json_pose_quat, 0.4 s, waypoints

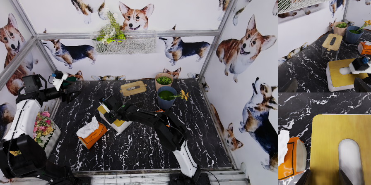R 354 124 109, 42 45 -78, 73 -68 1, 41. L 403 281 312, 60 -73 -32, -77 -64 1, 84. Camera -128 -48 882, 65 -1 -76, -3 -100 -1
{"right": {"position": [0.354, 0.124, 0.109], "rotation": [0.129, -0.865, -0.380, -0.302], "gripper": 0.041}, "left": {"position": [0.403, 0.281, 0.312], "rotation": [0.249, 0.737, -0.344, 0.526], "gripper": 0.084}}

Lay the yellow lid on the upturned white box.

{"right": {"position": [0.358, 0.127, 0.111], "rotation": [0.136, -0.861, -0.378, -0.312], "gripper": 0.000}, "left": {"position": [0.403, 0.281, 0.311], "rotation": [0.250, 0.737, -0.344, 0.526], "gripper": 0.085}}
